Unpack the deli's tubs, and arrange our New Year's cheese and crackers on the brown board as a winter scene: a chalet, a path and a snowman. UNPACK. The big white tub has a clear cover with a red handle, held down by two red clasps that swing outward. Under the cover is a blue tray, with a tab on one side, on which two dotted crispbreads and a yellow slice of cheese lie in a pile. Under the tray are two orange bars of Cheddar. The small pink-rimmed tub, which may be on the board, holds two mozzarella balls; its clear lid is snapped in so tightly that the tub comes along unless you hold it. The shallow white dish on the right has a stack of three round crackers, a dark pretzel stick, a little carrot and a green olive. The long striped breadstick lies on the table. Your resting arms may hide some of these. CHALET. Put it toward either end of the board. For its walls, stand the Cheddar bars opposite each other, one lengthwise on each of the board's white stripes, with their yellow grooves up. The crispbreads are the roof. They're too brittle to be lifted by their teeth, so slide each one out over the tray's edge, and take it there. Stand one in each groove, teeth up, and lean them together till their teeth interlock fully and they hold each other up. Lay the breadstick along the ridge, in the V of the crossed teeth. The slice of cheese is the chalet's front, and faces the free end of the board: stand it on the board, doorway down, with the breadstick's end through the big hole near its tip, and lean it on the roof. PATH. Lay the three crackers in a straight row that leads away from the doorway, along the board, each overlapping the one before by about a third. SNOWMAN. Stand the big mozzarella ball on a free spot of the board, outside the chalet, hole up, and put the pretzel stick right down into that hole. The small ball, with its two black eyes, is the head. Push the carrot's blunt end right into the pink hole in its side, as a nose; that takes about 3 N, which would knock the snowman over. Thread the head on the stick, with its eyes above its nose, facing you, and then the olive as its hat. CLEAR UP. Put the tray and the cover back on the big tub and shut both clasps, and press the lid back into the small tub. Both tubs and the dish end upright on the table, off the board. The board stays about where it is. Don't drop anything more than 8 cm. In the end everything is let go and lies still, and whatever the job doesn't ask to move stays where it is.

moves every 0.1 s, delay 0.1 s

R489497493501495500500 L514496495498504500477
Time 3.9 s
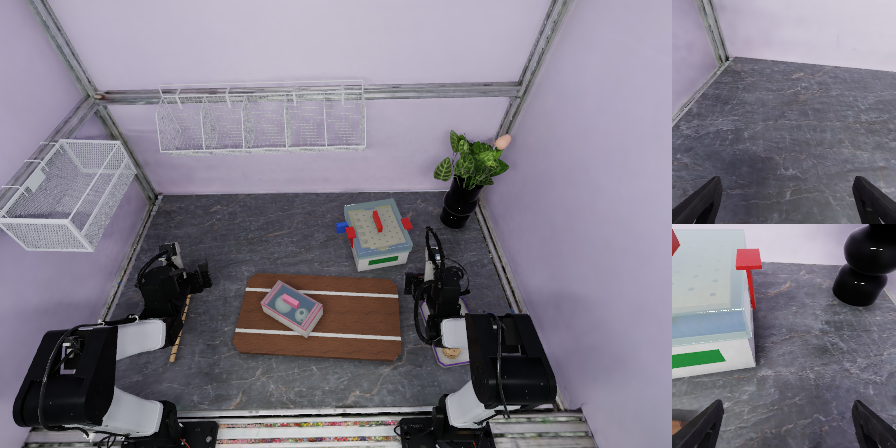C551 R563707378500544590600495502091 L398699377480538591598500521091

R478493487501491501500 L527492489497508500477
R469490480502486501500 L538487484496511500487
R470487484502487501500 L532487485496509500500
R470488484502486501500 L531493484494509500493
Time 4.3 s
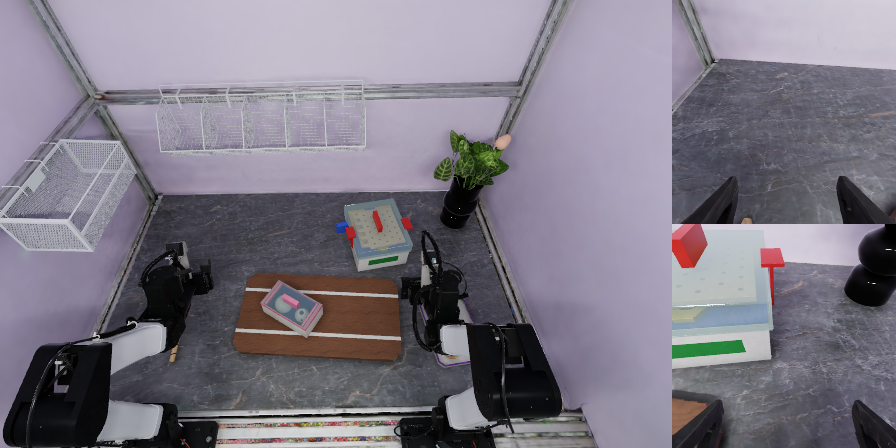C551 R558705374494543590599496509091 L407695375488538592599500513069

R467491482501485501500 L532497482491510500494
R464492477501483502500 L537493481492511500500
R470494481501486501500 L530489486494509500500
R470493481501486501500 L530486488495508500500
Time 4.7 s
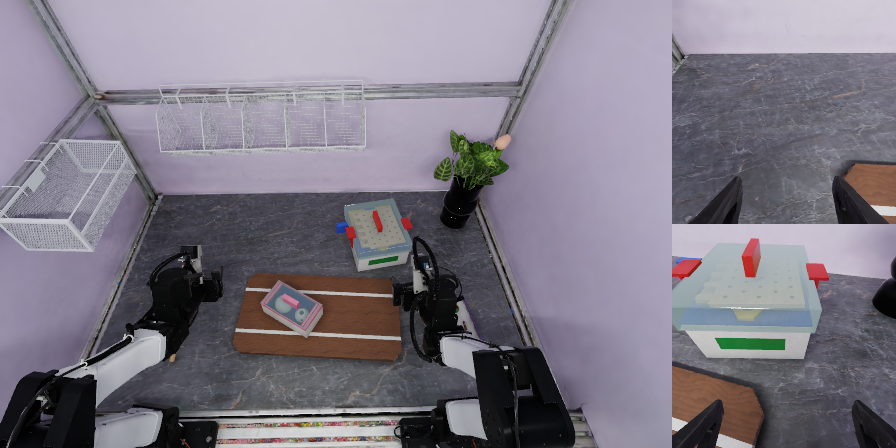C551 R549702369481540589597497522091 L418694369498544590600501501063

R468493480500485501500 L532486487495509500500
R464491476500483501500 L537484484494510500500
R470493480500486501500 L529485487496508500500
R470496479500486501500 L527486487496507500500
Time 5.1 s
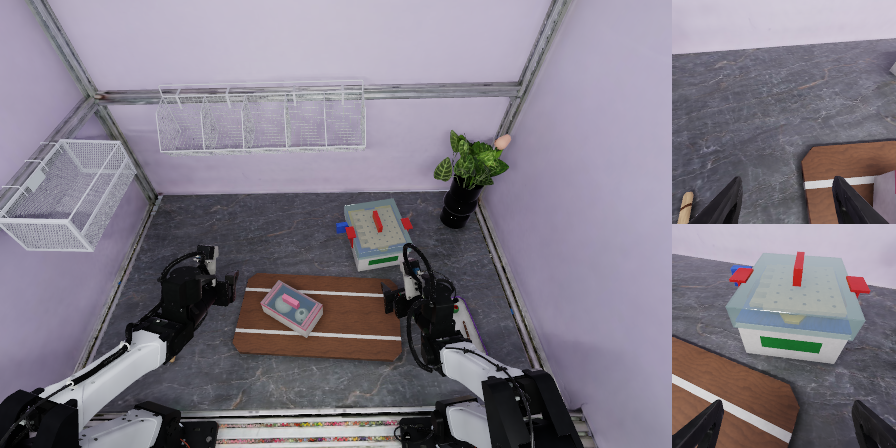C551 R540698364468538587594498535091 L430690365510549587599501488063

R469499477499485501500 L529489486495507501500
R465496474500483501500 L535487484495509501500
R472495480501486501500 L528485488497507501500
R472495480501486501500 L526484488497506501500
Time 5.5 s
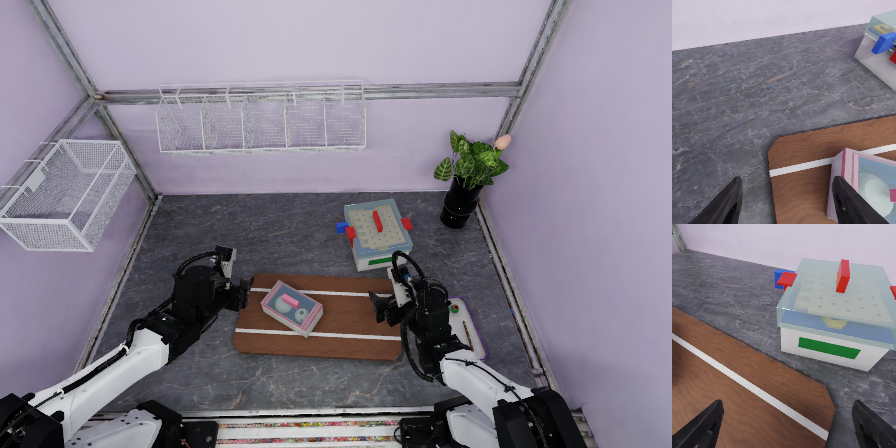C551 R531696358456537582588499548091 L442689360519554582597501476063

R471497478500485501500 L528485487497507502500
R465496474500483501500 L534483485497509502500
R472496479500486501500 L527486489497507501500
R473496479500487501500 L526489489496506502500
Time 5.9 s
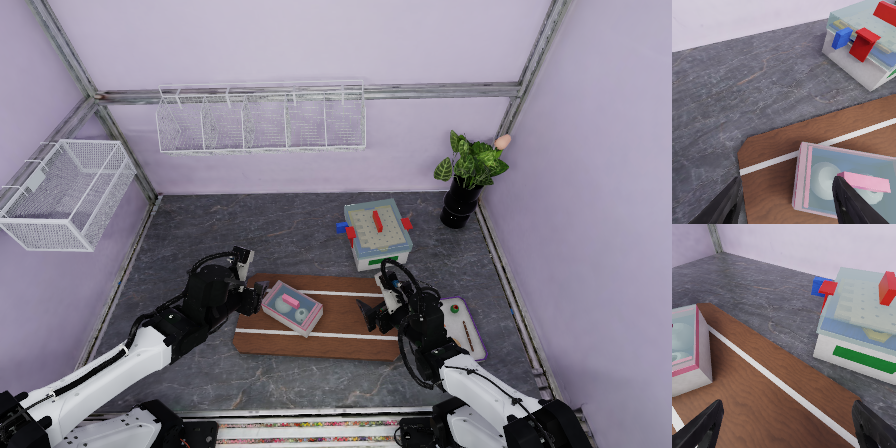C551 R521694352444536575580500560091 L453685356528557578594502465063

R472495479501486501500 L529491487495507503500
R466492476502484502500 L535489485496509503500
R473492481502487502500 L527489488497506502500
R471490480502486503500 L519501493498504502500
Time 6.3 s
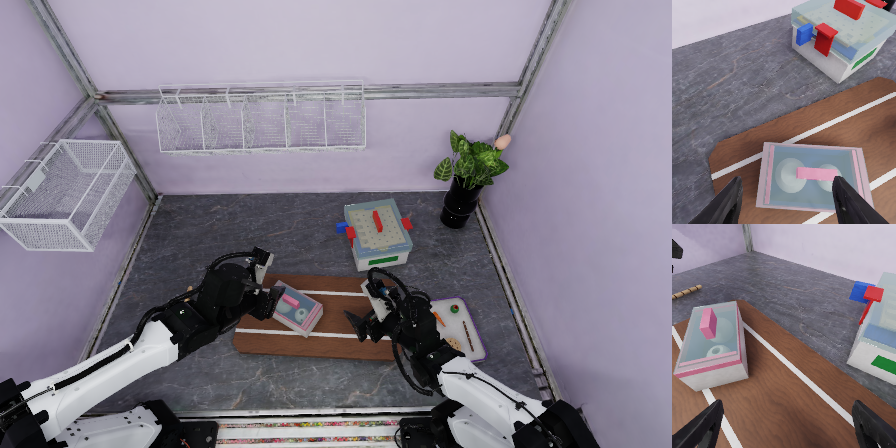C551 R513694346434536566571500570091 L464682351535560572589502455063

R468487479502485503500 L514511496498502502500
R464485477503483504500 L515516497498502502500
R461491481503484504500 L512525500
R460497486503485504500 L507533504
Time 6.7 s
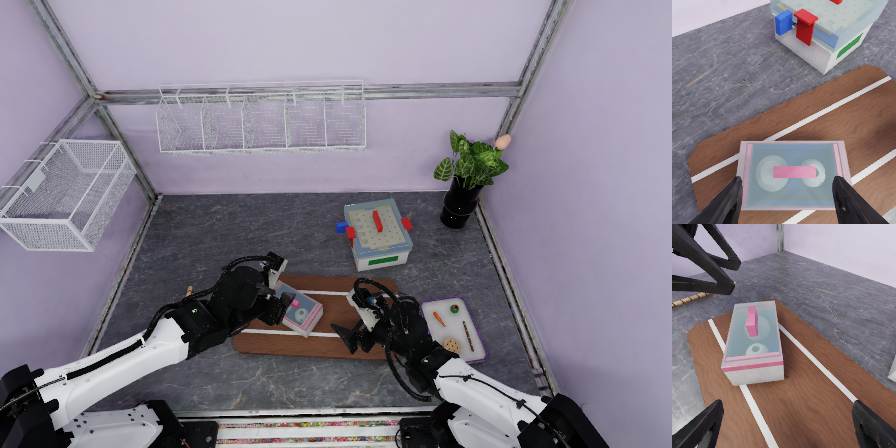C551 R503694338425536556560501580091 L470686349537564568587503450063

R469494492504489505500 L502527505
R477495501506494506500 L502512506502499499500
R481494508508497508500 L504494507504499497500
R482501508506498507500 L504490507504499496500
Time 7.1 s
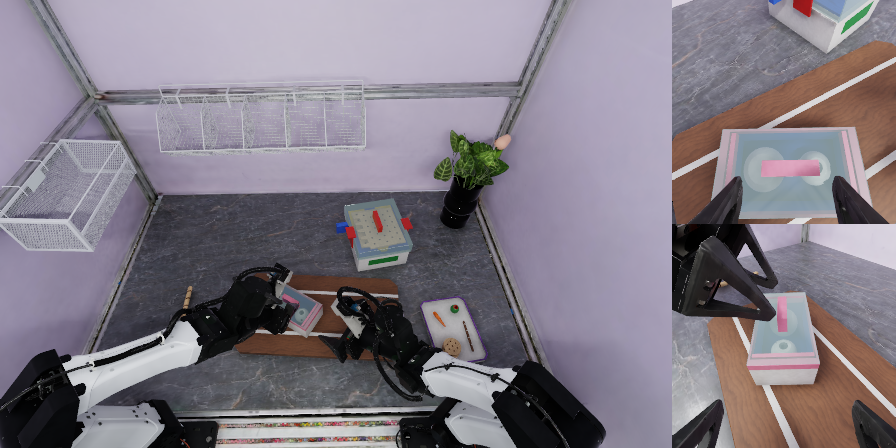C551 R496699335421538547552502585091 L470696348535567565586504449063

R486501506506499506500 L502492505503499498500
R488496506506499507500 L501494504503499498500
R490494506506500507500 L500496503
R492495505505500506500 L500497502
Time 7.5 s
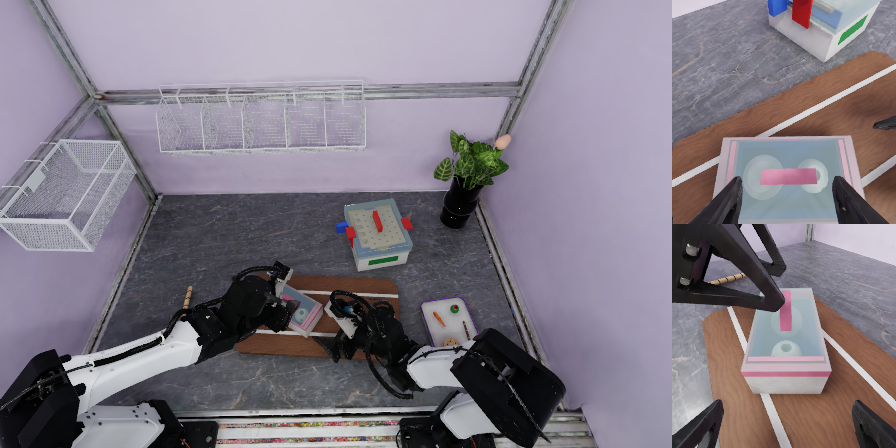C551 R492704337419537546550502587091 L471694349537564567586503450063

R492494504504500505500
R493495504504500505500
R493497503503500504500
R492498504502500504500
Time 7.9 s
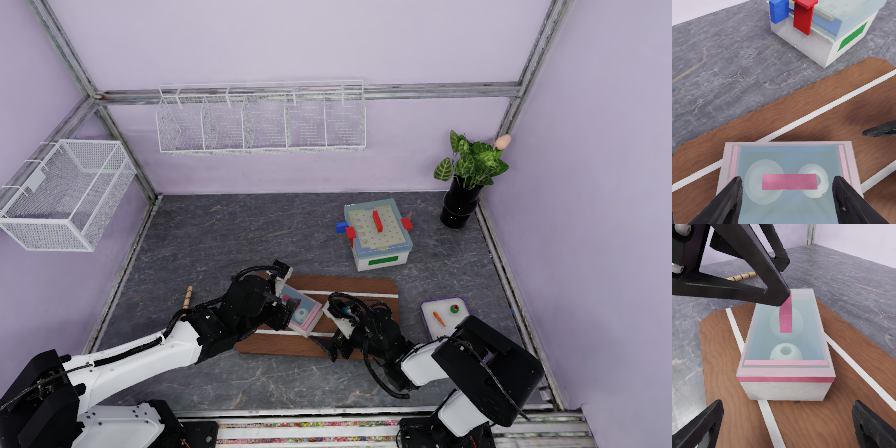C551 R490706338418535546550501587091 L471694350537563569587503450063

R493495503503500504500
R494492503503501504500
R495489503503501504500
R495489503503501504500
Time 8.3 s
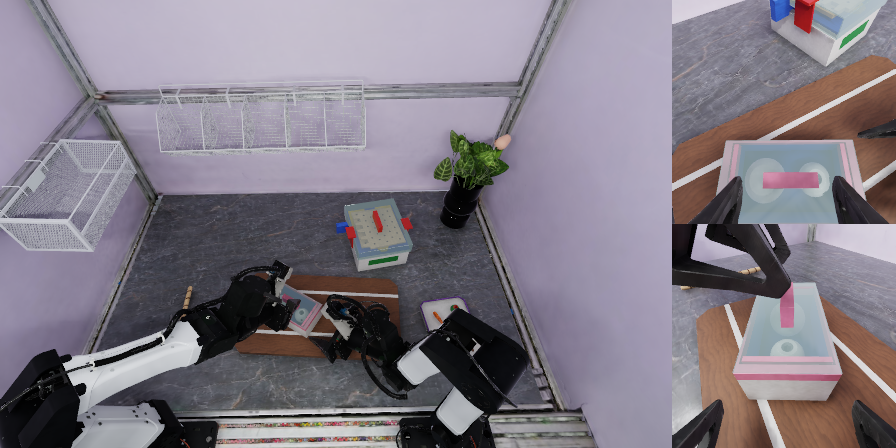C551 R490708338418535546549501587091 L471694350537563568587503450063

R496490503502500504500
R496490503502500504500
R497492502502500503500
R497495502
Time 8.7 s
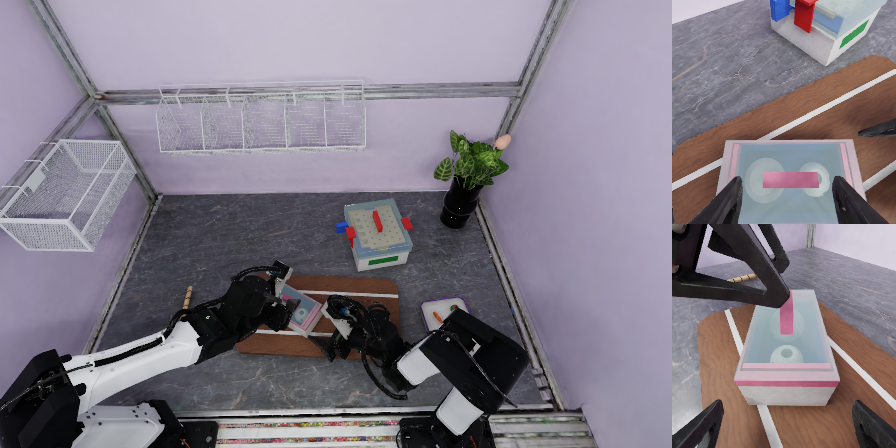C551 R489707338418532547550501587091 L471694350537563568587503450063

R498497501
hold
hold
hold
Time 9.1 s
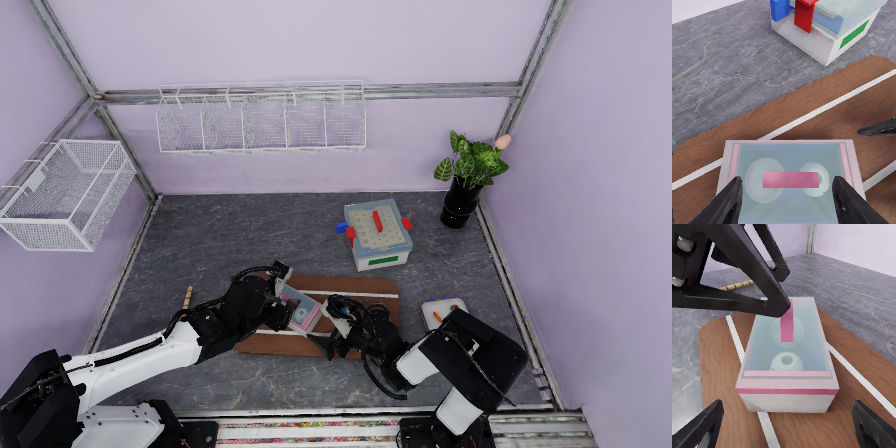C551 R488705339417530547550501587091 L471694350537563569587503450063

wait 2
R498503502 L503507503
R495505503 L506514506501500500500
R493506504 L506519507
R493504504 L505523506
R493503505 L504520505
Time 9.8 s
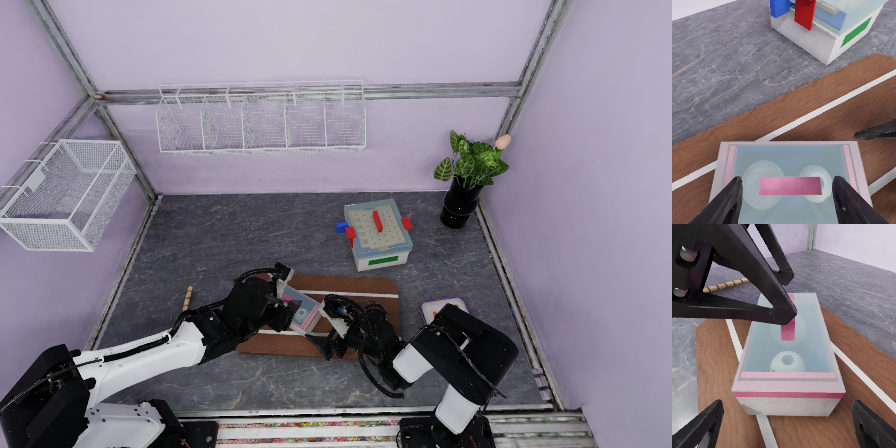C551 R487707339417532547549501587091 L471698351537563569587503451063

R493503505 L504516505
R495502504 L504510505
R495502503 L503506504
R495502504 L503503503
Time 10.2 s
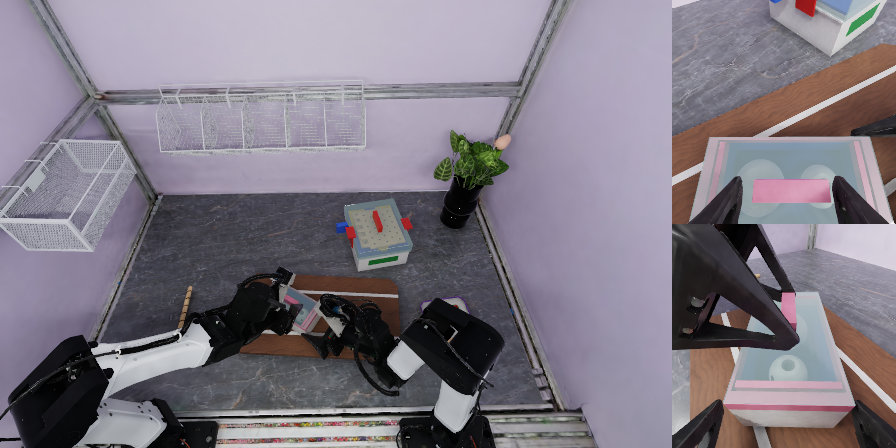C551 R485709341417531547549501587091 L472702351537563569587503451063

R494504504 L502503503
R494504504 L501505502
R496503503 L501506501
R495503503 L501505501
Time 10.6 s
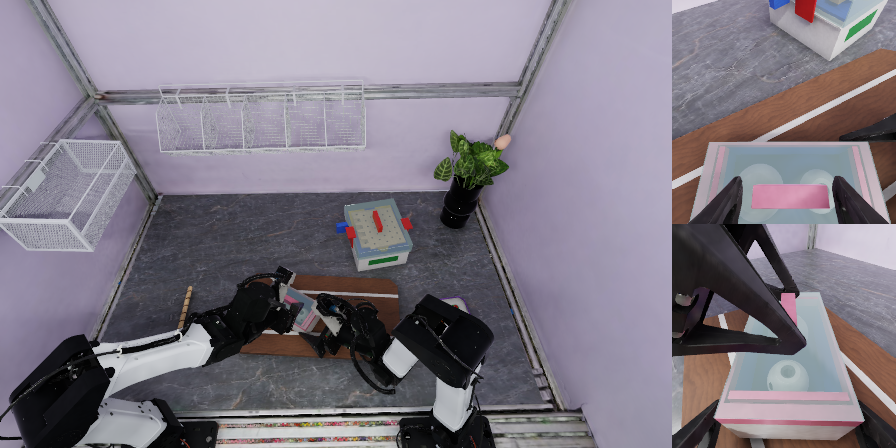C551 R483710342417531547549501587091 L472702352537562569587503451063

R495504504 L500503501
R496504503
R498502502
hold
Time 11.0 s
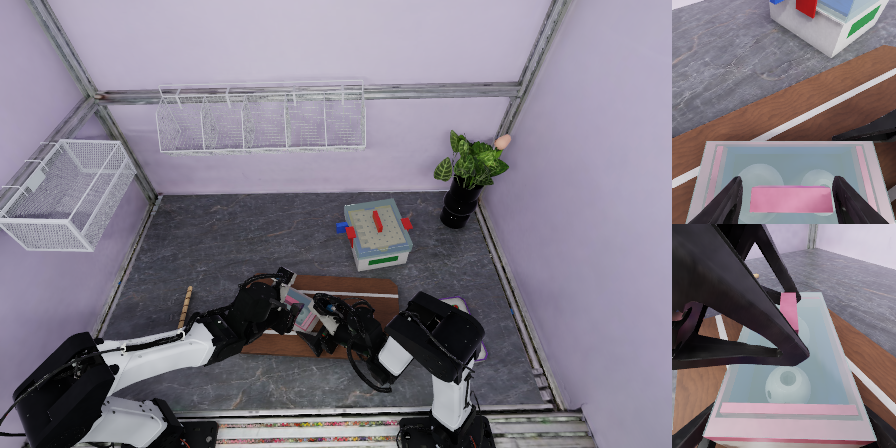C551 R481711343417531547549500587091 L472703352537562569587503451063

hold
hold
hold
R501501499500501500469 L500500500500500500460
R500502499500501500469 L500500500500500500460
